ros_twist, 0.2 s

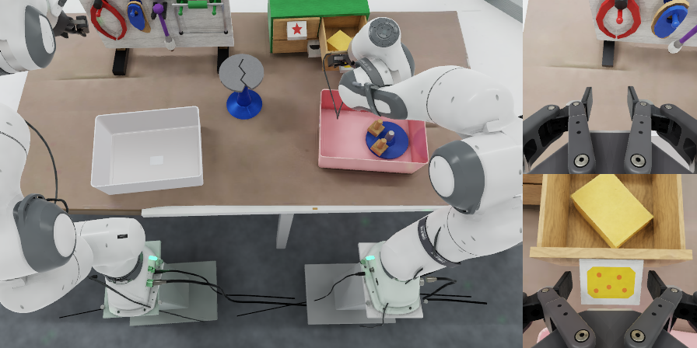R 583 -283 138, 46 1 -89, 6 -100 2, 88. L 527 483 343, 49 4 -87, 8 -100 0, 44. Camera -192 -12 1110, 38 1 -92, 0 -100 -1

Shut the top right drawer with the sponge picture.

right_twist: {linear: {x: 0.133, y: 0.005, z: -0.005}, angular: {x: 0.00, y: 0.00, z: 0.00}}
right_gripper: {position: 0.087}
left_twist: {linear: {x: 0.000, y: 0.000, z: 0.000}, angular: {x: 0.00, y: 0.00, z: 0.00}}
left_gripper: {position: 0.044}
